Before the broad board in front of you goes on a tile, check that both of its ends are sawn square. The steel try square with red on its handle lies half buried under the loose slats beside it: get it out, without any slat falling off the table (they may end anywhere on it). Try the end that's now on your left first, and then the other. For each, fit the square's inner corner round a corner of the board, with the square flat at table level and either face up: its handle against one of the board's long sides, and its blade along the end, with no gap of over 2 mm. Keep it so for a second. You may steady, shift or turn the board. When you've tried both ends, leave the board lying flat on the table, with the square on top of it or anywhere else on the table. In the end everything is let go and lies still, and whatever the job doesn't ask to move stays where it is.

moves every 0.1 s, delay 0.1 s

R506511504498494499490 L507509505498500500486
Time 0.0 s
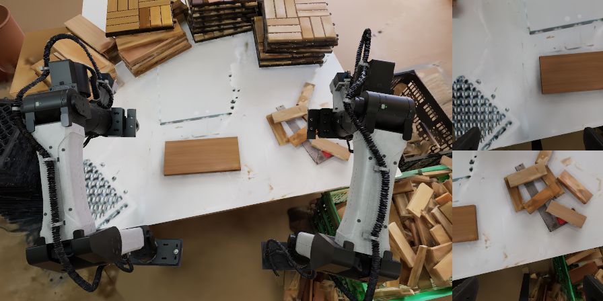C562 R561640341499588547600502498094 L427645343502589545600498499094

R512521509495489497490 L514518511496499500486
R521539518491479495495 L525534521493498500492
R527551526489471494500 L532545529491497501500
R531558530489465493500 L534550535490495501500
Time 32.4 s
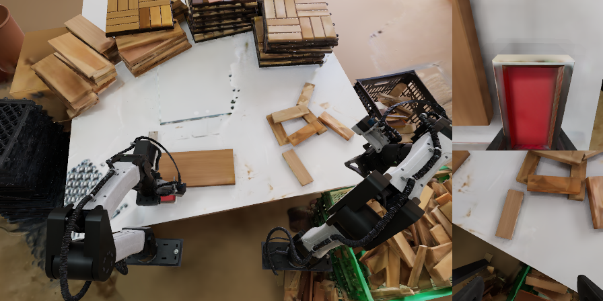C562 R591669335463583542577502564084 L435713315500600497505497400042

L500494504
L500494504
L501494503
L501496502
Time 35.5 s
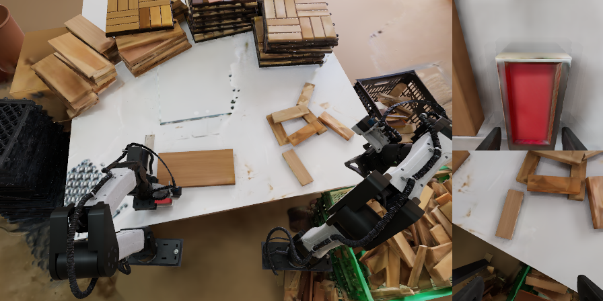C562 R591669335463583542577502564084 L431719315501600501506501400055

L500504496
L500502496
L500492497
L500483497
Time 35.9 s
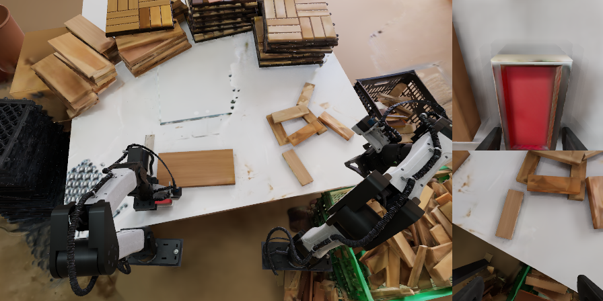C562 R591669335463583542577502564084 L431720315501600501506501400056

L500476497
L500469499
L493474497500491500500
L486482491499481500500
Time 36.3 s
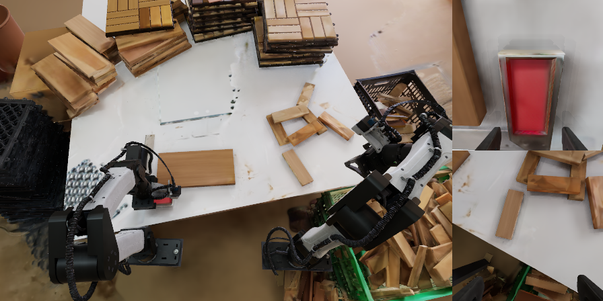C562 R591669335463583542577502564084 L431716315501600501507501400056

L479489485498472500500
L477491485498467500500
L477492484498464500500
L478494483498463499500
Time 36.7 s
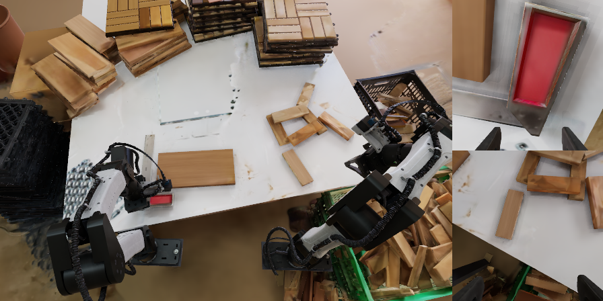C562 R591669335463583542577502564084 L423713312500600502537501407056

L478495482498462499500
L479496482498462499500
L487503485498471499489
L494510488498480499489
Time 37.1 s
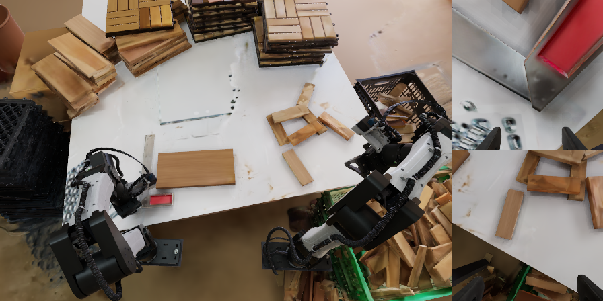C562 R591669335463583542577502564084 L415713308500600502568501427051

L499516492498489499493
L499518498500493500500
L498512502501496501500
L497505504502497501500
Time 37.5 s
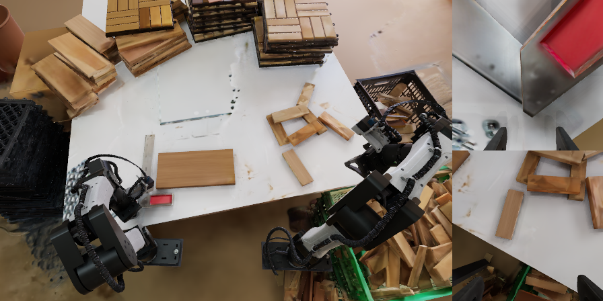C562 R591669335463583542577502564084 L416719305502600498573497432045

L503499509502497501500
L510498511501497501500
L515497513501497501500
L516497515501496501500
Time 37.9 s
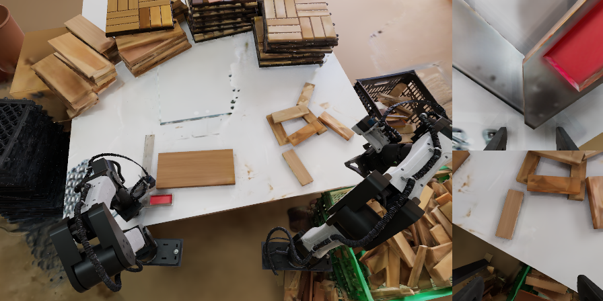C562 R591669335463583542577502564084 L418719307501600499572499431045

L513496517501495501500
L512496518501495501500
L511495521502495501500
L512495523502495500500
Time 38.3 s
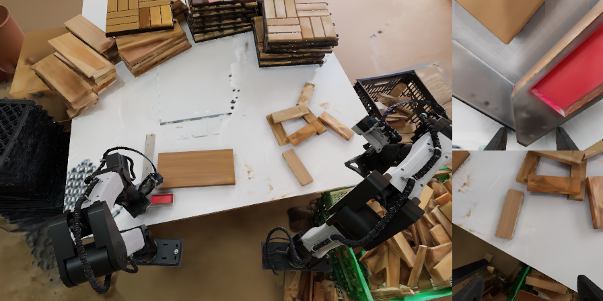C562 R591669335463583542577502564084 L423720310500600498573498431045

L512495523503496500500
L513495523503496500500
L513495521504496499500
L513495520503496499500
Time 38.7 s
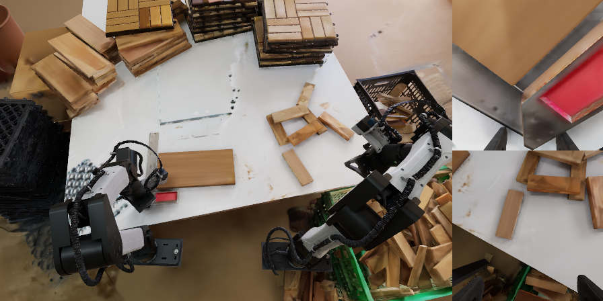C562 R591669335463583542577502564084 L426720313500600497573498432045

L513495519503497499500
L514495519503497499500
L512495517504497498500
L509496515504498498500
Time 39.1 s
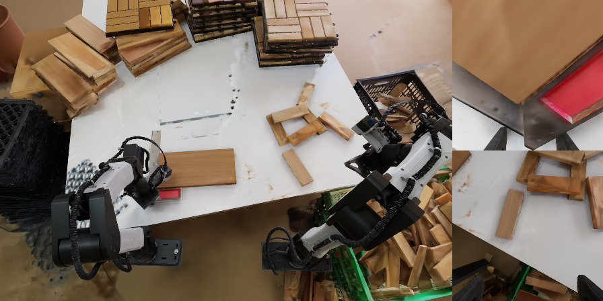C562 R591669335463583542577502564084 L428720316499600496574499433045

L507496513504498498500
L506496513504498498500
L506496513504499498500
L506496513504499498500
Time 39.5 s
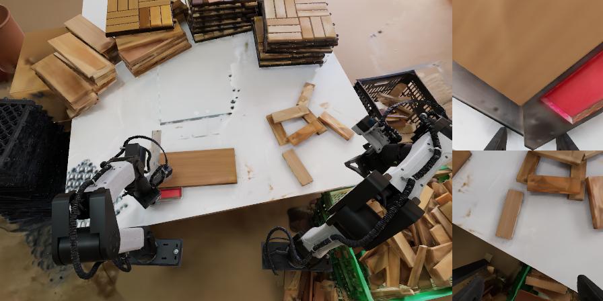C562 R591669335463583542577502564084 L429720316499600496575499434045

L505496512503499498500
L504496510503499498500
L503496508503499498500
L501497506
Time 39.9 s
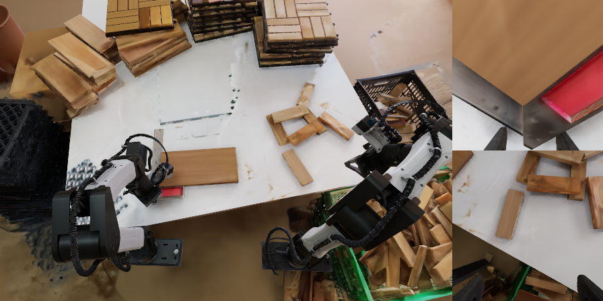C562 R591669335463583542577502564084 L430719318500600497575498434045

L500497505
L499498504
L499498503
L498499501
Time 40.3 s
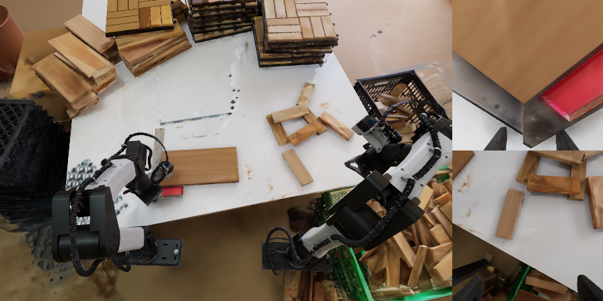C562 R591669335463583542577502564084 L431719318501600498576498435045

L498499501
L498499501
L498499501
L499499501
L499499501
L499499501
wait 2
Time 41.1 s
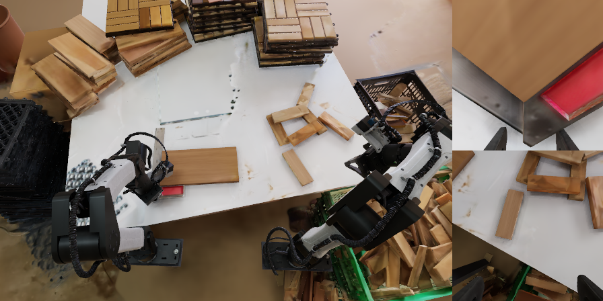C562 R591669335463583542577502564084 L431719319501600499576499435045

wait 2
R488504498499498498500 L493496493
R475508496498495496500 L487492487
R453516491497490494500 L484477482
R436521489495486492500 L485467478497501501500
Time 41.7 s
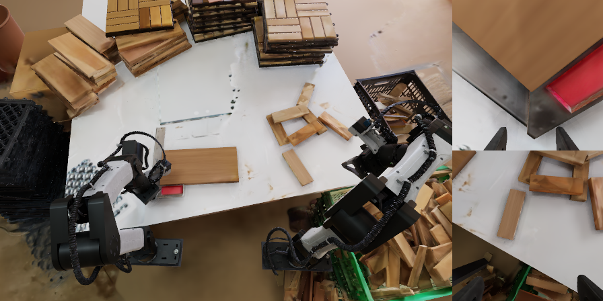C562 R584670334464584540574500567084 L427715321500600507577504436045

R429526488494485490500 L477458480497501496540
R430528488494485488500 L468454485499500492540
R433530489494487488500 L459455490501499488531
R435530490494488488500 L462456495504501485510
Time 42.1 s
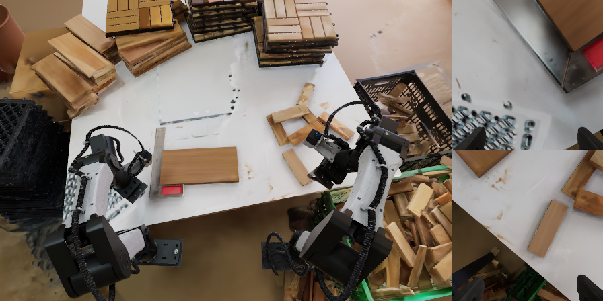C562 R557677329465590528556496583084 L413698323500598519582511444089

R437530492494490487500 L466458500506503482506
R438530493494491487500 L469461504507504479500
R438530494495493486500 L472462507508504477500
R439530496496494486500 L473461509510503476500
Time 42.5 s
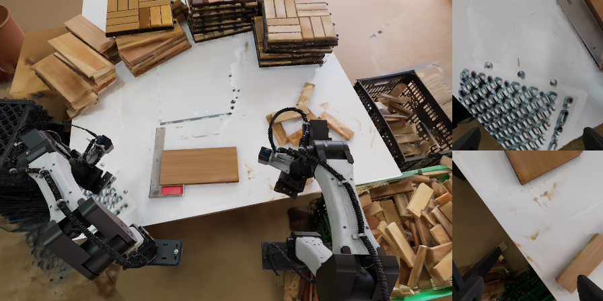C562 R534683323470594515537497593084 L395683326505595532585513449094

R438530498497495486500 L475461511512502475500
R437533499497495486500 L477461512512501474500
R435533500498494486500 L488471509510501476500
R431527503500493487500 L497480506507501477500
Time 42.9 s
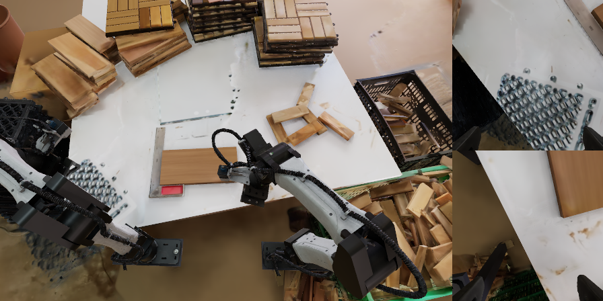C562 R511692317482598503519500598084 L377667332513587548587513453094

R427522507502492489500 L512494500502502479500
R425522506502491490500 L516502497499502482500
R430524502501490490500 L519508495497502484500
R435525500500490490500 L516509494496501486500
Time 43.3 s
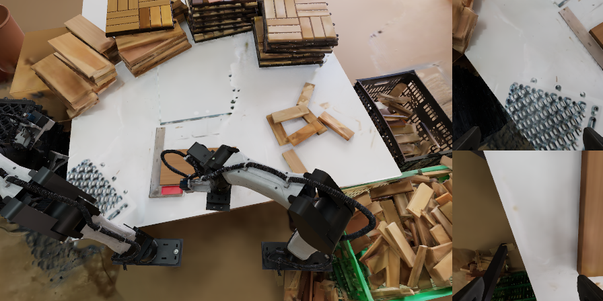C562 R486699314493600498504502600084 L375662334519582554587511453094

R456525500500493491500 L514510495496501487500
R476527500500496492500 L512510495496500488500
R498529500500498492500 L511509495497500489500
R503532501501499494500 L509505495497500492500
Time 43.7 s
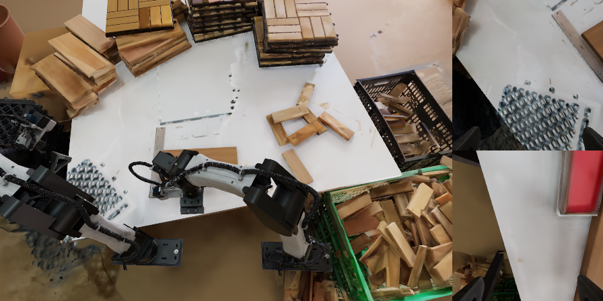C562 R470705313497600497495503600084 L377663334524581553588505452094

R503533502501500495500 L507503496498500495500
R504537501501500496500 L505502498499500497500
R505532500501499495500 L503501499
R505526500501499495500 L501502499
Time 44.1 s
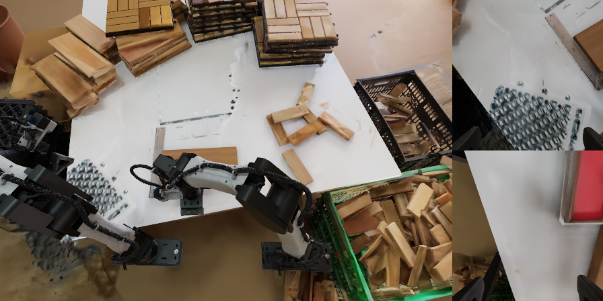C562 R470710314497600497495503600084 L378664333529581552588500452094

R504519501501499496500 L501502499
R505517500501499496500
R506517499501499495500
R507517499501499495500
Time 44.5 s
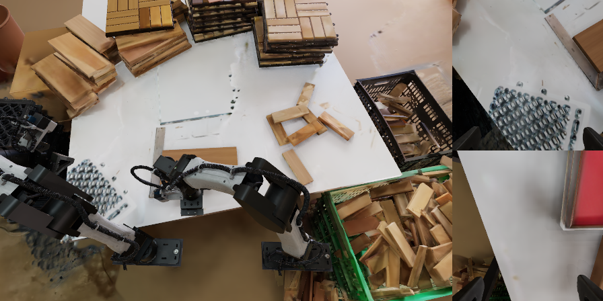C562 R469712314497600498495502600084 L379664333529580552588499452094

R507515498500499495500
R505510499500500496500
R502504500
hold
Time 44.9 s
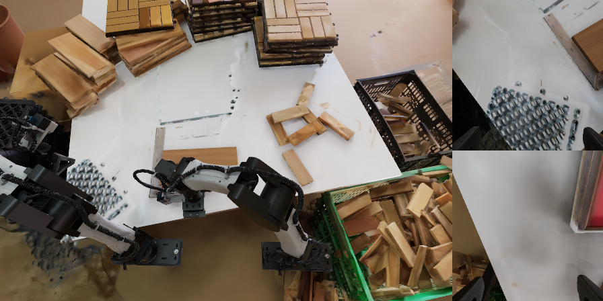C562 R471716314502600498495502600084 L379664333530580552588498452094

hold
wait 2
R499499509
R498499518
R497498527
